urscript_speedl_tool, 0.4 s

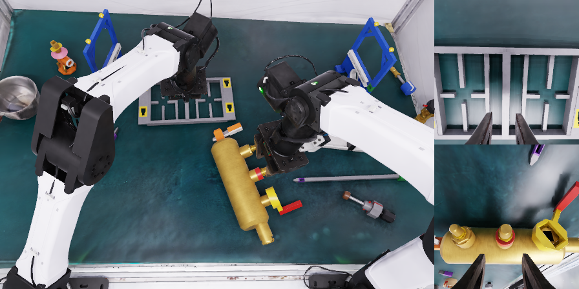R 135 629 268, -19 98 -6, 33 0 -94, 43. L -49 671 473, -1 96 28, 100 -2 8, 23. Camera 724, 4 90 44, 100 -5 0

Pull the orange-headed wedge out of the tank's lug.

speedl(in_tool([-0.006, 0.003, 0.032, 0.01, 0.00, 0.00]), a=5) # right
rq_move(137) # right
speedl(in_tool([0.000, 0.000, 0.001, 0.00, 0.00, 0.00]), a=5) # left
rq_move(189) # left
